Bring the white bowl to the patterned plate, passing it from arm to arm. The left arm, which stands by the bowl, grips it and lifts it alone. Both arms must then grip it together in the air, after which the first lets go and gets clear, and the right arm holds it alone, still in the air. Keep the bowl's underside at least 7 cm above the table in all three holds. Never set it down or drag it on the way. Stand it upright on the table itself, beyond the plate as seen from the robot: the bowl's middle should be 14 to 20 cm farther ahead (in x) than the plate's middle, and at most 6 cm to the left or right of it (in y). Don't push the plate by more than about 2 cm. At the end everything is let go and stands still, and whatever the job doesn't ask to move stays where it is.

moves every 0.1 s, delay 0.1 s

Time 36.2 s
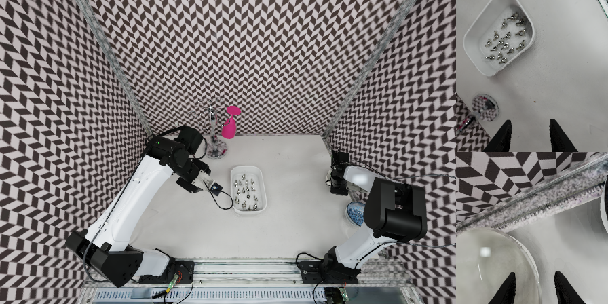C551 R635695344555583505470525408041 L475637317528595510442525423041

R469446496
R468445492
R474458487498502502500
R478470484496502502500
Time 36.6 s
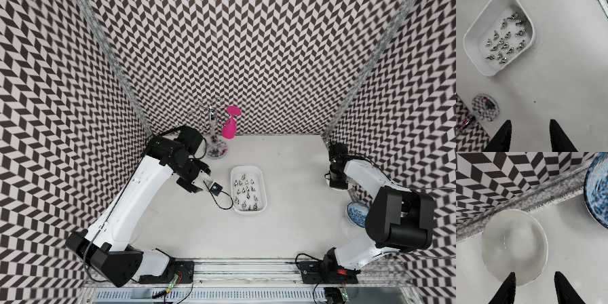C551 R626678346556582509471530409041 L475637317528595510442525423041

R485484484495502502500
R490490486496501502500
R493493490
R494492494
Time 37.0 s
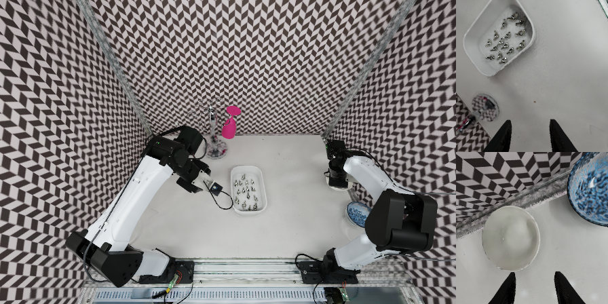C551 R624676343555583505470525408041 L475637317528595510442525423041

R495492496
R495492497
R495492497
R495492497
R495492497
R495492497
R495492497
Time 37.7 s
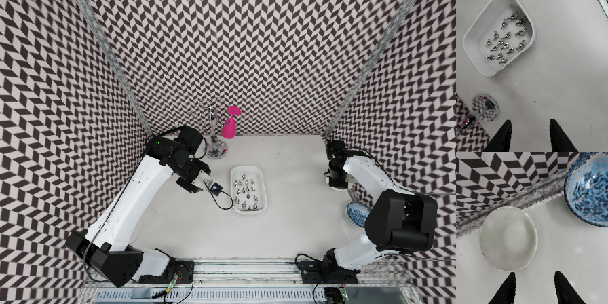C551 R624676342555583504469525408041 L475637317528595510442525423041

R495492498
R496494499
R497498499
R498501499
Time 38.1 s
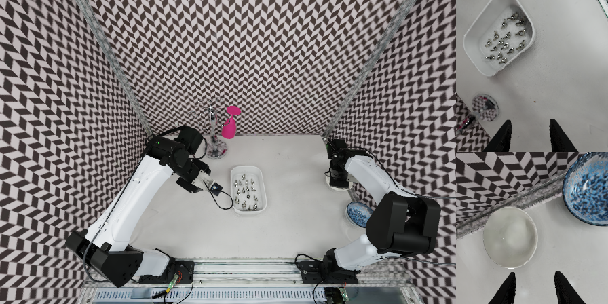C551 R623673342555583505469526408041 L475637317528595510442525423041

R498501500
R498501500
R498501500
R498501500
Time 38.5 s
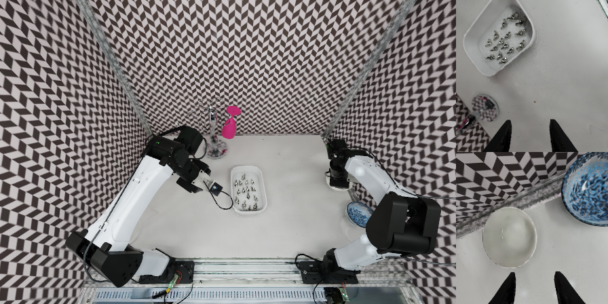C551 R623673342555583505469526408041 L475637317528595510442525423041

R498501500
R498501500
R498501500
R498501500
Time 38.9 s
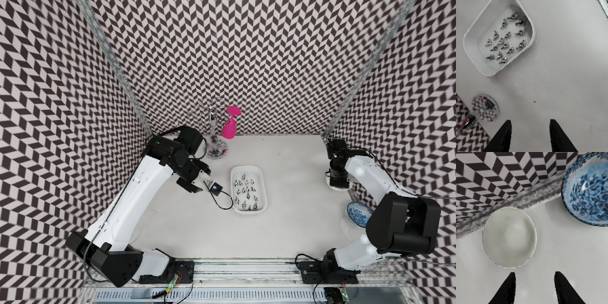C551 R623673342555583505469526408041 L475637317528595510442525423041

R498501500
R498501500
R498501500
hold
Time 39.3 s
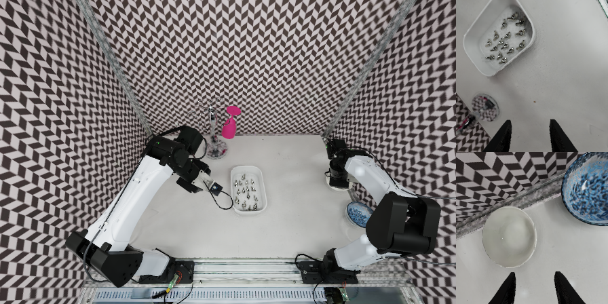C551 R623673342555583505470526408041 L475637317528595510442525423041

hold
hold
hold
hold
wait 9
done
